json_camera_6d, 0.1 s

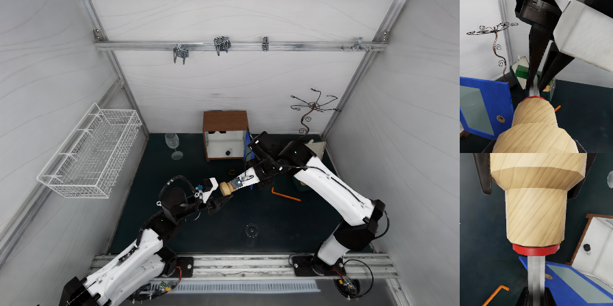R 69 95 695, -40 37 84, -43 -88 18, 12. L -14 133 678, 89 -33 31, 45 74 -50, 55. Camera 883, 1 -64 -77
{"right": {"position": [0.069, 0.095, 0.695], "rotation": [-0.806, 0.289, -0.517, -0.433, -0.883, 0.180], "gripper": 0.012}, "left": {"position": [-0.014, 0.133, 0.678], "rotation": [0.062, -0.586, -0.808, 0.452, 0.738, -0.501], "gripper": 0.055}}

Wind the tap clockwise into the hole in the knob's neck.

{"right": {"position": [0.069, 0.096, 0.696], "rotation": [-0.809, 0.294, -0.510, -0.435, -0.882, 0.181], "gripper": 0.000}, "left": {"position": [-0.014, 0.131, 0.676], "rotation": [-0.171, -0.874, -0.454, 0.421, 0.352, -0.836], "gripper": 0.014}}
